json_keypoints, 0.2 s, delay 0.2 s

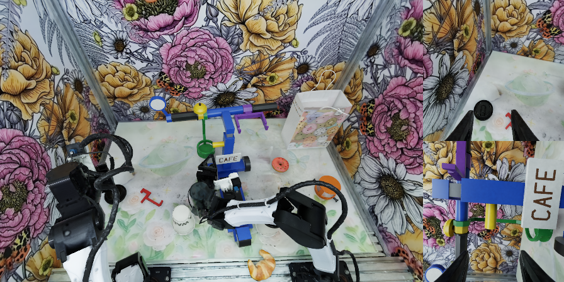R 335 57 202, 98 -21 -1, -3 -7 -100, 58. L 237 395 331, 86 28 -42, 31 -95 -1, 44. Camera -109 72 860, 64 -2 -77, -3 -100 0
{"right": {"points": [217.7, 82.7, 203.2, 335.9, 59.7, 241.2, 333.9, 54.1, 163.0]}, "left": {"points": [133.5, 360.9, 382.0, 246.8, 364.5, 331.2, 226.9, 425.6, 331.6]}}

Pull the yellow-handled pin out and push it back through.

{"right": {"points": [234.8, 78.5, 210.4, 351.2, 49.6, 249.1, 351.2, 49.5, 171.6]}, "left": {"points": [133.3, 361.2, 382.1, 246.6, 364.7, 331.2, 226.8, 425.6, 331.6]}}
